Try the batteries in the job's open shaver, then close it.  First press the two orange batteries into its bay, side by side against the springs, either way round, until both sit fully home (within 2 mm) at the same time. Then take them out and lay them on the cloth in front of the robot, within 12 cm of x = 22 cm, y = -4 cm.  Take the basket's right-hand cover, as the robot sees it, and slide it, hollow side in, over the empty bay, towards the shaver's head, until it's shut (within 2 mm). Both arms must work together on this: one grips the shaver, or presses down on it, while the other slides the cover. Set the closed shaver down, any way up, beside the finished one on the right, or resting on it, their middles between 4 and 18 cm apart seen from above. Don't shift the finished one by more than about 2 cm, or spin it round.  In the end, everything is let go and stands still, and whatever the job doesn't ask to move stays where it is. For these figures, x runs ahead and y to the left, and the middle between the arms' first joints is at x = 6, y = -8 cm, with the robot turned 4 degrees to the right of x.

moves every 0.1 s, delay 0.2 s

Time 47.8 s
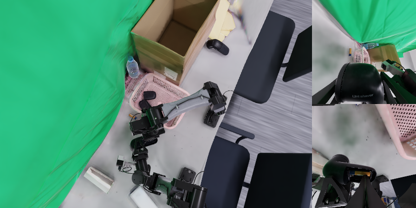C574 R494767280491597478593516533000 L475772276475516596518404521076

R499500502 L496516495495494495490
L498511496497496496490
L499507498499498498490
L500502499
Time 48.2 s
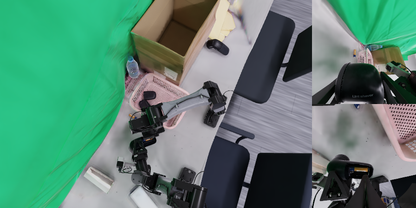C574 R494767281491597478593516533000 L474776274471522593515405527076

hold
L500496501
L500496501
L500496501
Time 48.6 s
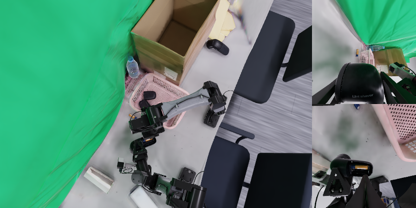C574 R494767281491597478593516533000 L474778274470524592512405529076

L500496501
L500497501
L500498501
hold
hold
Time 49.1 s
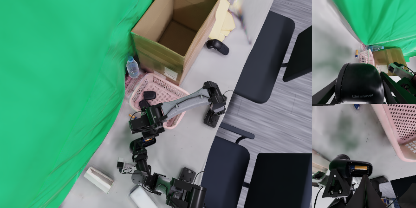C574 R494767281491597478593516533000 L474777274470523592514405528076

hold
R492496512503498501514
R483492524505496501507
R483492524505496501500
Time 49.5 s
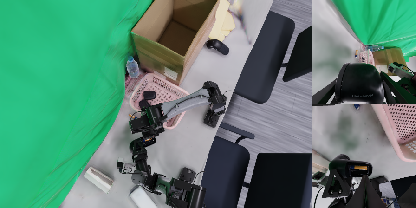C574 R494767281491597478593516534001 L474777274470523593514405528076

R480505524510493500505
R481519521514489498510
R481522516514489498506
R478524520516488499511
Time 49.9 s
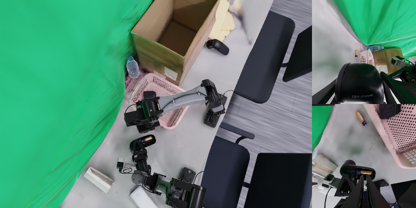C574 R487764289488598483591518536011 L474777274470523593514405528076

R476523524517487500511
R478517521515489501506
R478521522517488500508
R479525523519487500507
